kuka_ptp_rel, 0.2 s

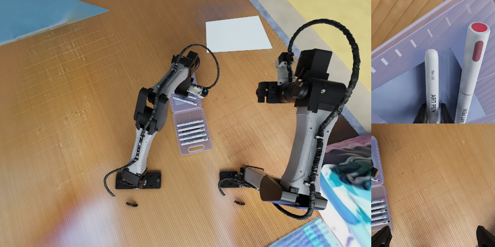R joints -12 77 98 -83 -5 -11, 279 -277 300, 47 -1 -88, 0 -100 1, 93. L joints -27 138 118 -71 0 82, 414 24 17, -2 1 -100, -95 32 2, 16. Camera -14 19 878, 30 0 -95, -1 -100 0

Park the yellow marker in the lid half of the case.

L: PTP_REL {A1 -0.81, A2 -4.16, A3 -4.31, A4 1.91, A5 0.09, A6 -1.33}
L: GRIP(22.5)
